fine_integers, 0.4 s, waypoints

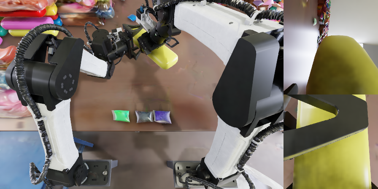R 468 -25 140, 37 30 -88, 62 -79 -1, 69. L 517 7 141, 61 -79 -1, 9 5 99, 94. Camera 55 -1 549, 42 1 -91, 1 -100 0
46831,-2529,13988,-27339,-9451,-6910,6914,51670,675,14074,14885,5925,4309,9400

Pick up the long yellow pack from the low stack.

46831,-2529,13990,-27355,-9424,-6932,2818,52091,449,14243,14837,5981,4396,9006
